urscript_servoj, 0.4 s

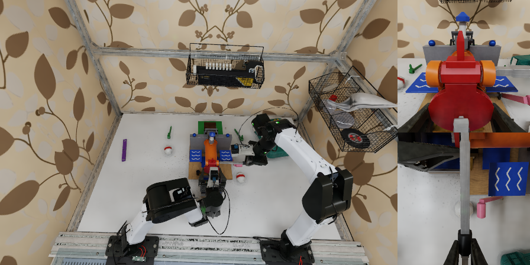R joints 19 99 91 -76 -15 -72, 306 -161 164, 0 28 -96, 100 1 1, 15. L joints -70 121 42 78 -70 -1, 290 -5 111, 100 2 -1, 2 -100 -1, 71. Camera -128 51 879, 64 1 -77, 3 -100 1
servoj([0.3239, 1.7245, 1.5826, -1.3302, -0.2561, -1.2573]) # right
rq_move(215) # right
servoj([-1.2144, 2.1122, 0.7296, 1.3657, -1.2164, -0.0137]) # left
rq_move(63) # left

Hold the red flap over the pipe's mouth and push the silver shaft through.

servoj([0.3209, 1.7456, 1.6060, -1.3618, -0.2560, -1.2602]) # right
rq_move(223) # right
rq_move(173) # left
